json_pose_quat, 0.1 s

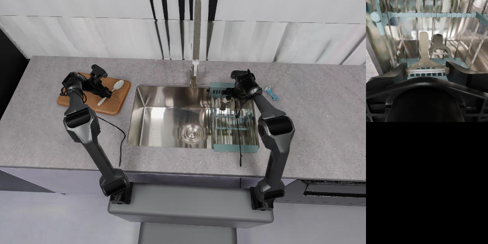R 457 -208 272, 32 4 -95, -2 100 4, 59. L 467 445 280, 43 -24 -87, 54 84 4, 42. Camera -193 18 1177, 48 3 -87, 4 -100 -1
{"right": {"position": [0.457, -0.208, 0.272], "rotation": [0.160, -0.006, 0.987, 0.021], "gripper": 0.059}, "left": {"position": [0.467, 0.445, 0.280], "rotation": [0.249, 0.277, 0.926, -0.055], "gripper": 0.042}}

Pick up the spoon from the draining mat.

{"right": {"position": [0.452, -0.206, 0.225], "rotation": [0.153, -0.009, 0.988, 0.020], "gripper": 0.018}, "left": {"position": [0.470, 0.438, 0.263], "rotation": [0.248, 0.274, 0.927, -0.064], "gripper": 0.035}}
